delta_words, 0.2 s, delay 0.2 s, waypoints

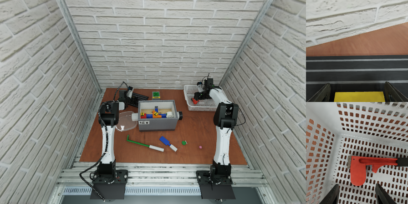R 402 778 726, -9 86 50, 98 0 18, 56. L -175 834 778, 30 48 82, 94 1 -35, 82. Camera 865, 1 76 65, 100 -2 0

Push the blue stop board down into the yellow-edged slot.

R up 1 tipaway 0 open 1 L left 8 up 59 near 27 tipnear 1 open 1
